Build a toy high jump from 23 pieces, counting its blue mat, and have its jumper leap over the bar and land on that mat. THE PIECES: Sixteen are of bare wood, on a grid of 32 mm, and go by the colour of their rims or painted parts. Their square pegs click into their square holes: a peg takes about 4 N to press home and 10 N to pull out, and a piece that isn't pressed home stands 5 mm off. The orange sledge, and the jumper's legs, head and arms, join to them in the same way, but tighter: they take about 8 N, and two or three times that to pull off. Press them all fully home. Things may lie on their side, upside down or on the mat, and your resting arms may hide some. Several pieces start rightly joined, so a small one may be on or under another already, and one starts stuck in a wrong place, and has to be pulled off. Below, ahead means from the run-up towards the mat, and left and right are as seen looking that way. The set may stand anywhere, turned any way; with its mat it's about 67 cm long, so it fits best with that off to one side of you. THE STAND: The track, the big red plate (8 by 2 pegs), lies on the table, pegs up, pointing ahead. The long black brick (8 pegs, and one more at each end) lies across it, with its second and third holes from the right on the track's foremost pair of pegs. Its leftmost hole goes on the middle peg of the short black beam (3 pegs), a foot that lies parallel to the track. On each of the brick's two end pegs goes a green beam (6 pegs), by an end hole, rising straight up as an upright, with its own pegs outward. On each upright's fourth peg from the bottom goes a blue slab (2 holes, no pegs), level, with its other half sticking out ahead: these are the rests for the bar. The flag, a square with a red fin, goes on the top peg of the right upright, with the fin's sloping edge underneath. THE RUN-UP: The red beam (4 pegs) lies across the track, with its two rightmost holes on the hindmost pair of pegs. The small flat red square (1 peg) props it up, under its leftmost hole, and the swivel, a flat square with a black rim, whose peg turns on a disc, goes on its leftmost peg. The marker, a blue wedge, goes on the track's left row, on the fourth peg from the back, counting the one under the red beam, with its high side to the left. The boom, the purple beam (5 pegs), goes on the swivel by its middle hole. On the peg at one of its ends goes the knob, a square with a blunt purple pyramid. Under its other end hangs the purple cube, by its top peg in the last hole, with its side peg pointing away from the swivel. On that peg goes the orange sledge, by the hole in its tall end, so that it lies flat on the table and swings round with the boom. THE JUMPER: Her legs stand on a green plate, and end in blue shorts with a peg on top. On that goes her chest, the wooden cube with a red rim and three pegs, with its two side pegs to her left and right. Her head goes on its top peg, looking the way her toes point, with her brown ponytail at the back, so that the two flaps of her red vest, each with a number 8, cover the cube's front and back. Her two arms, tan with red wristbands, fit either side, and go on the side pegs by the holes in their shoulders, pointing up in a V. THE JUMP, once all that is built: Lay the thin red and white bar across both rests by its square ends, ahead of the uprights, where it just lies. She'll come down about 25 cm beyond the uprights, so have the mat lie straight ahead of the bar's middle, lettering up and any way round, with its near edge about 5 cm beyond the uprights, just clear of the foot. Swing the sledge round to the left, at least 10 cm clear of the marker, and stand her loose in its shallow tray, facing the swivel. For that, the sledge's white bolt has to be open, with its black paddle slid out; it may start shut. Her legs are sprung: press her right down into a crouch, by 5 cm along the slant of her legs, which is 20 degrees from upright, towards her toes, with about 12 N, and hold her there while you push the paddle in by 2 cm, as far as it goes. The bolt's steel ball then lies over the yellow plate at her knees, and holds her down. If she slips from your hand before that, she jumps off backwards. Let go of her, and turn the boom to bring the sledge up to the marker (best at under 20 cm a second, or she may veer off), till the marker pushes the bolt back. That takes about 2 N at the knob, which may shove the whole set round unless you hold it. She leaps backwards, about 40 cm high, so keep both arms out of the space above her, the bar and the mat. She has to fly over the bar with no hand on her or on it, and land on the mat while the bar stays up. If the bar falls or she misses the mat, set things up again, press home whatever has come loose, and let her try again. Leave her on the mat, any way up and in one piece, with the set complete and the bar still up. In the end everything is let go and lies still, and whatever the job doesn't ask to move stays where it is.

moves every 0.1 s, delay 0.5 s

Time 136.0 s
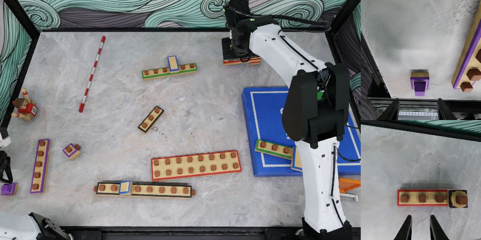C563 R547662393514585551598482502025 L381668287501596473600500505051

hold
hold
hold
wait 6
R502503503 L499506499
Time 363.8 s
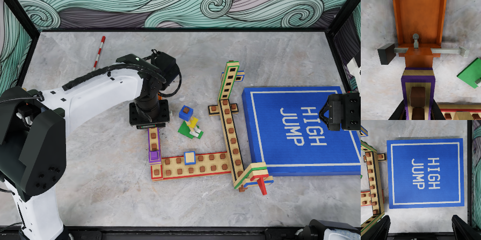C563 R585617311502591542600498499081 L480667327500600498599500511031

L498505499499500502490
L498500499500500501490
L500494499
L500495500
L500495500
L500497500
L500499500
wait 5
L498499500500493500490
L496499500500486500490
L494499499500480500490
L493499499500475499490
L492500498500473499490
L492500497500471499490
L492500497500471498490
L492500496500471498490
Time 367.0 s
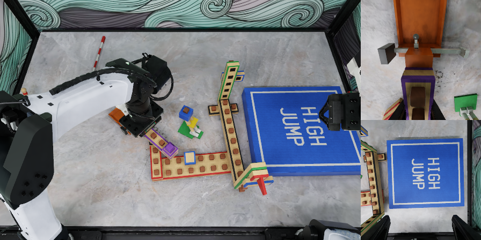C563 R585617311502591542600498499081 L475667323500600498565501576031

L499500499500495498490
L499500499500496498490
L499500499500497499490
hold
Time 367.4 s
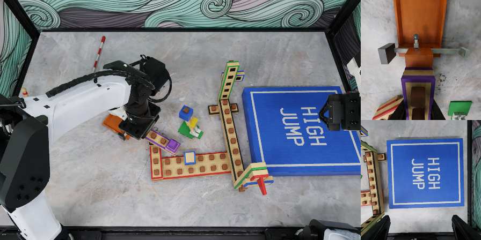C563 R585617311502591542600498499081 L474667322500600498551502586031

hold
hold
hold
hold
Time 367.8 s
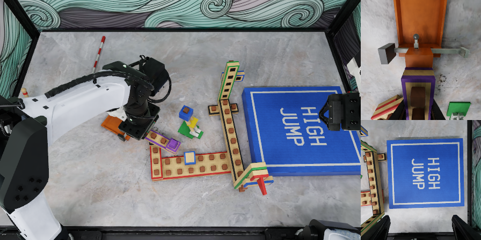C563 R585617311502591542600498499081 L474667322501600498548501588031

L500500500500500499521
L500500500500500499521
L500499500500500500516
L503497499
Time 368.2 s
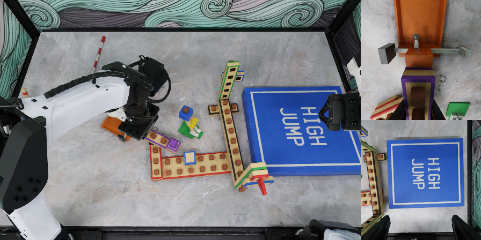C563 R585617311502591542600498499081 L474667322501600498547501588031

L503497499
L503497499
L503493499
L503489499
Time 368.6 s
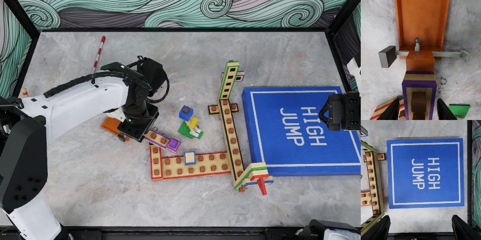C563 R585617311502591542600498499081 L473667322501600498546501589051

L502480500
L502472500
L496472506
L490476510
L483489514
L480499515
L481506514498503501500
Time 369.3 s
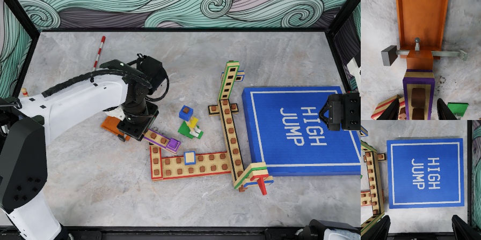C563 R585617311502591542600498499081 L473665323501600498545501589051

L486509512498504502500
L490510511498504502500
L493509508498504501500
L494508508499503501533
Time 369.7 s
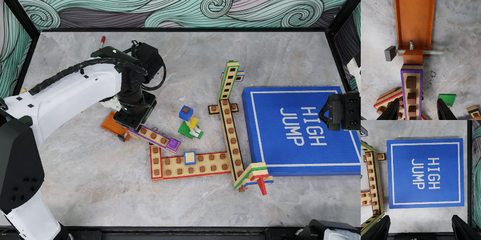C563 R585617311502591542600498499081 L471658326502600500544499590051

L494508509499503501533
L494509510499503501518
L494510511
L493510511
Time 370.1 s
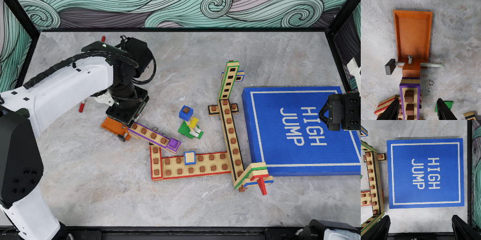C563 R585617311502591542600498499081 L467659330502600500544500590051

L495509509
L497507508
L499506506
L500506505
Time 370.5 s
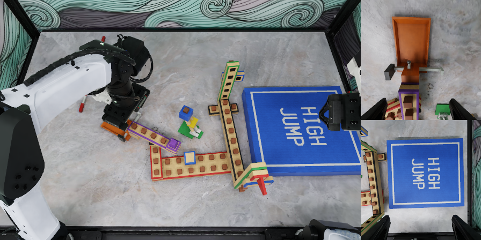C563 R585617311502591542600498499081 L465660331501600499545500589083

L500506505
L500506505
L500505505
L499503503
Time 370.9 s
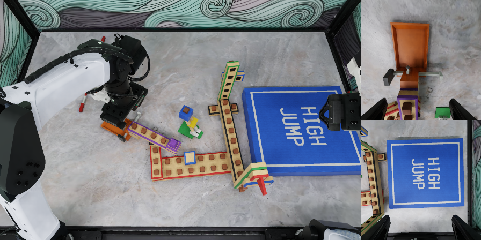C563 R585617311502591542600498499081 L463661332501600499545500589083

L499501502
hold
hold
hold
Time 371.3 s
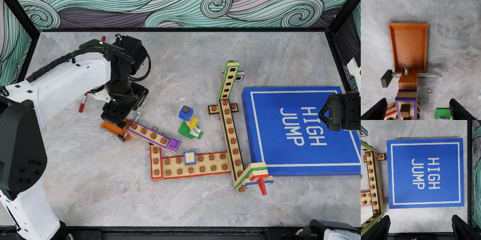C563 R585617311502591542600498499081 L464662333501600498547501589083

hold
L499504500
L499508500
L499513500
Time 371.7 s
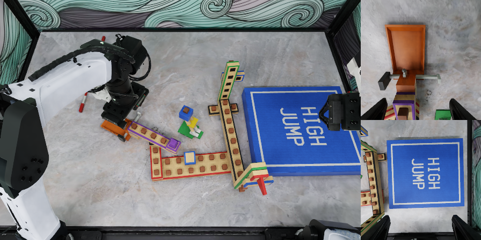C563 R585617311502591542600498499081 L464662334501600499547501588083

L498518498
L498522496
L498522495
L499517496
L499514496
L499513496
L499515495
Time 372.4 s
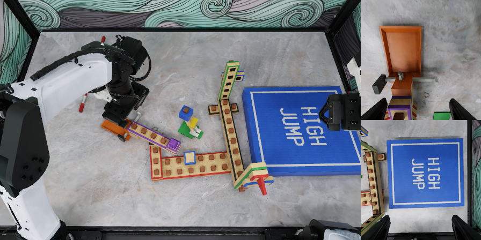C563 R585617311502591542600498499081 L464665335501600500547499588083

L499516495
L500517495
L499514495
L499510494
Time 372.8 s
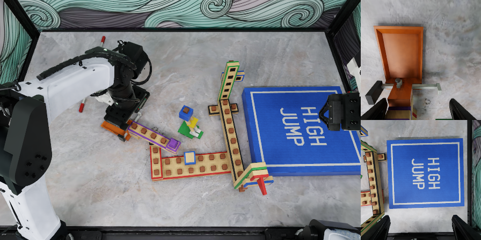C563 R585617311502591542600498499081 L464668335501600500547499588083

L499508494
L499507494
L499506494
L499506494
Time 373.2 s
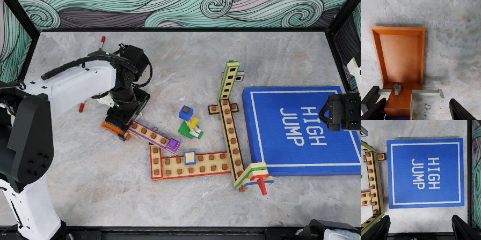C563 R585617311502591542600498499081 L464671335501600500547499588083

L499505494
L500504496
L500502497
hold
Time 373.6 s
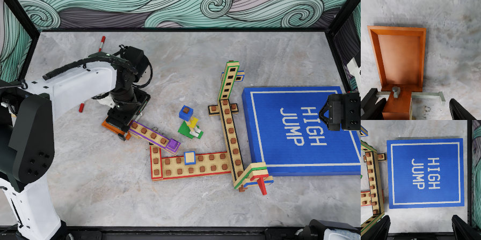C563 R585617311502591542600498499081 L464672335501600501547499588083

hold
hold
L501499498500500500489
L500499496500500500489
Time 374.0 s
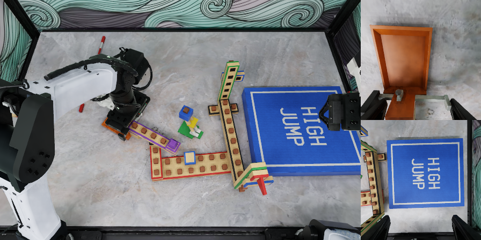C563 R585617311502591542600498499081 L463673334500600499547501588083

L499499495500500500482
L498498495500500500488
L498497495501500499483
L498497495501500499485
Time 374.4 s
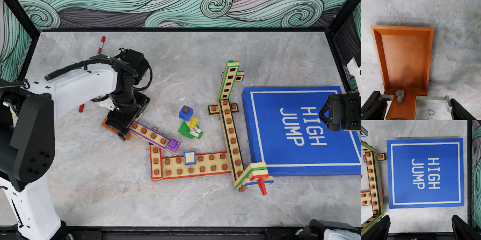C563 R585617311502591542600498499081 L463674334500600499547501588081

L499497496501500499486
L500497498501500499486
L500497499
L500498499
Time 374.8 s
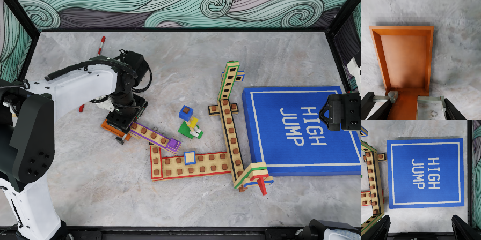C563 R585617311502591542600498499081 L463674333500600498547502588066

L501498499
L501498500
L501498500
L501498501
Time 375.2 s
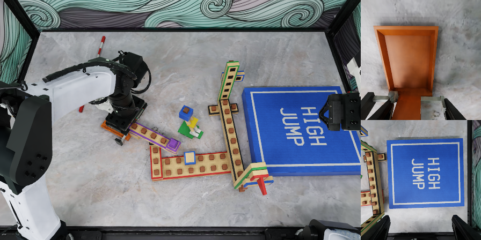C563 R585617311502591542600498499081 L462674332500600498547502588066

L501498501
L501498501
L501498501
L501498501
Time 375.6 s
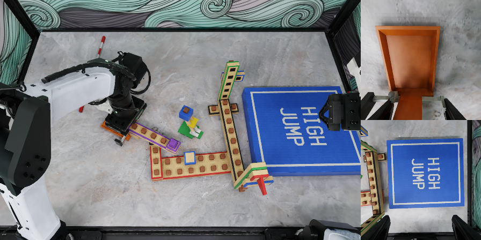C563 R585617311502591542600498499081 L462674331500600498547502588066

L501498501
L501498501
L501498501
L499499499
L498500497
L498500497
L498500497
L499500498
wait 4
L499500499499500500514
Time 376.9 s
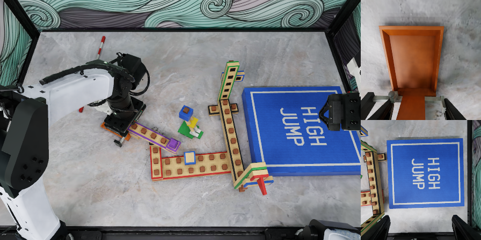C563 R585617311502591542600498499081 L461674330500600499547501588066

L499500499499500500513
L499500499499500500510
L498500500
L498501500
L498500500
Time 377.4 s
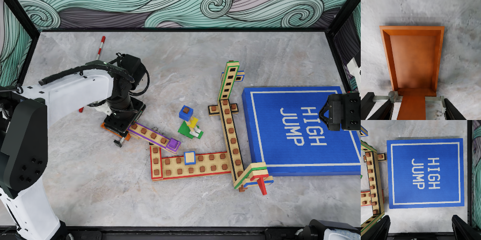C563 R585617311502591542600498499082 L461674330500600499547501588067

L498497500
L499494500
L499485501
L500476503
L504464504501500498500
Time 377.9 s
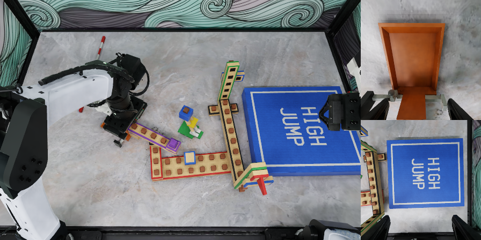C563 R585617311502591542600498499082 L462674330501600498547501588078

L507456504500500496500
L518453502497500492500
L528454500494500488500
L537463499492500485500
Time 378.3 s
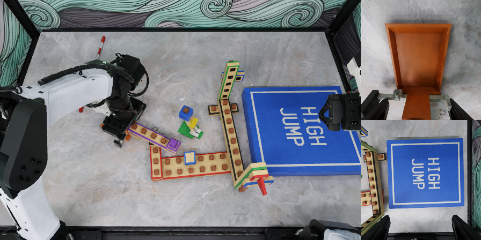C563 R585617311502591542600498499082 L461673329500600496547503588078

L542475497490501484500
L543487496488500485500
L547496496487500486500
L551496498488500485500
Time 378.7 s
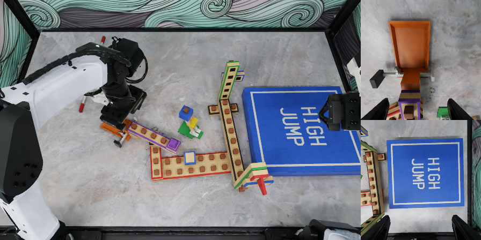C563 R585617311502591542600498499082 L464660332506600498547499588078

L551495500489499485500
L538498499491499489500
L533501497491499491474
L530504496491499493474
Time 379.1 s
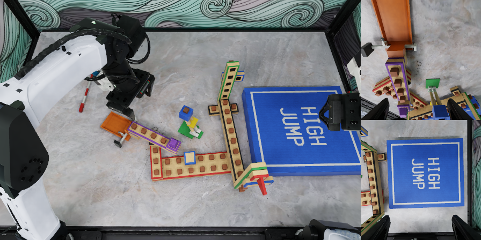C563 R585617311502591542600498499082 L474649334521598494547495588078

L531505497492499493486
L530506497492500493500
L526506497493499494500
L521505499494499495500
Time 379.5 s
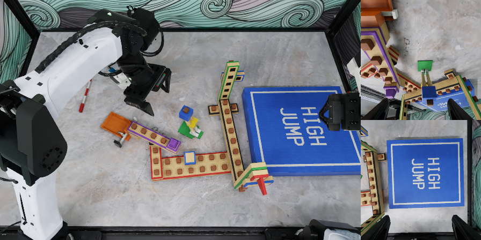C563 R585617311502591542600498499082 L486647335533593487547495588072

L519506498494499496500
L518507498494500497500
L519509497494500497500
L519510496494500497500
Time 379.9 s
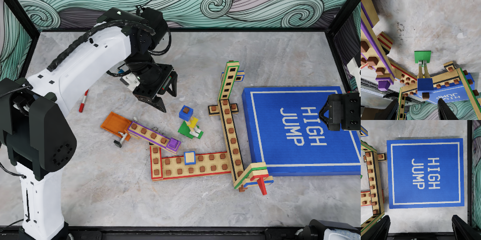C563 R585617311502591542600498499082 L493646335539590483547496588053

L517509496495500498500
L514507498496500498500
L512506499496500499500
L510507499496499499500
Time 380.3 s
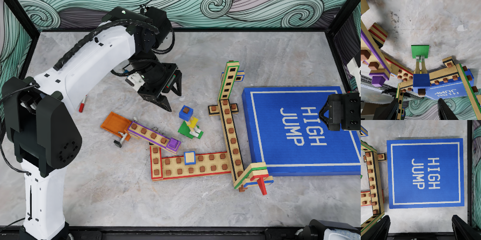C563 R585617311502591542600498499082 L496646335542588480547497588053

L509508498496499499500
L508508498496499500500
L507508498
L506505499
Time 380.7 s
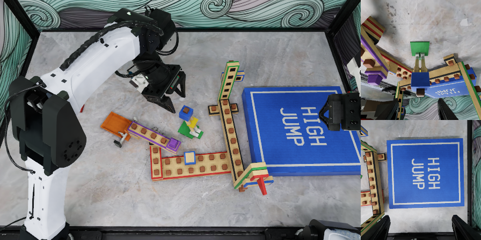C563 R585617311502591542600498499082 L499647335544587478548498588053

L503501500
L501498501
L500498502
hold
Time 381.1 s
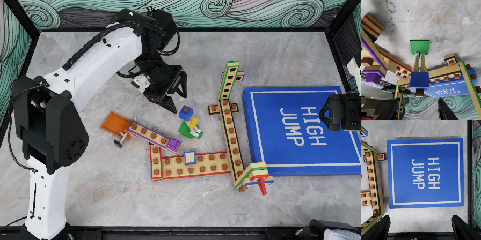C563 R585617311502591542600498499082 L500648334544587477547500588053

hold
hold
hold
hold
